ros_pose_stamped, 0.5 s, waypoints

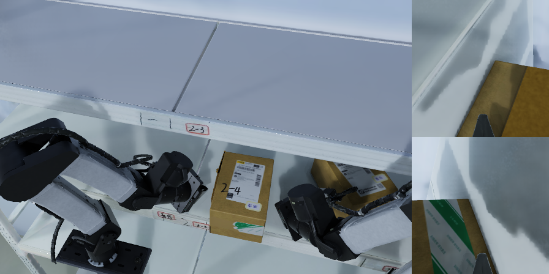R 229 -83 43, 69 42 -60, -35 -53 -77, 0. L 227 126 47, 65 -43 -62, 48 -40 78, 0. Camera -338 -34 828, 68 19 -71, 26 -97 0
right_pose: {position: {x: 0.2292, y: -0.0827, z: 0.0430}, orientation: {x: -0.831, y: 0.328, z: -0.271, w: 0.359}}
right_gripper: {position: 0.0000}
left_pose: {position: {x: 0.2268, y: 0.1259, z: 0.0469}, orientation: {x: 0.807, y: 0.399, z: 0.220, w: 0.375}}
left_gripper: {position: 0.0000}

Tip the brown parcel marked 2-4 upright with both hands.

right_pose: {position: {x: 0.2624, y: -0.0672, z: 0.0554}, orientation: {x: -0.826, y: 0.312, z: -0.274, w: 0.380}}
left_pose: {position: {x: 0.2565, y: 0.1192, z: 0.0547}, orientation: {x: 0.799, y: 0.385, z: 0.231, w: 0.399}}
